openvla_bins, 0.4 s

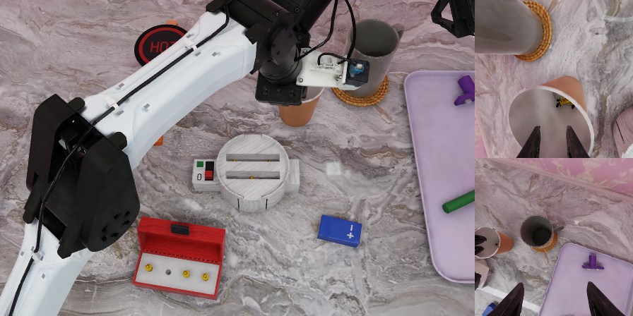R 286 -190 605, -15 -9 98, 95 -30 12, 64. L 87 -117 741, 29 12 95, -15 99 -8, 26. Camera 723, -2 -45 -89

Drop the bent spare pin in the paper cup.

128 128 128 128 128 128 174 128 128 128 128 128 128 72
